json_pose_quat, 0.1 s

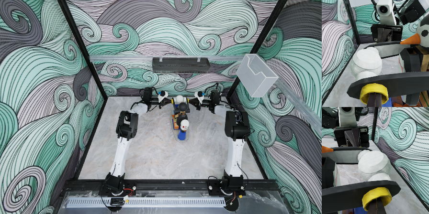R 540 -150 155, 30 94 -13, 95 -29 13, 0. L 535 -11 157, 12 -99 -12, -98 -10 -15, 0. Camera -138 68 869, 66 -1 -75, 0 -100 0
{"right": {"position": [0.540, -0.150, 0.155], "rotation": [0.353, -0.579, -0.482, -0.555], "gripper": 0.000}, "left": {"position": [0.535, -0.011, 0.157], "rotation": [0.402, 0.523, -0.536, 0.528], "gripper": 0.000}}

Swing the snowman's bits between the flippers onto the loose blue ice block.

{"right": {"position": [0.535, -0.144, 0.139], "rotation": [0.369, -0.586, -0.478, -0.541]}, "left": {"position": [0.534, -0.012, 0.138], "rotation": [0.409, 0.534, -0.531, 0.515]}}
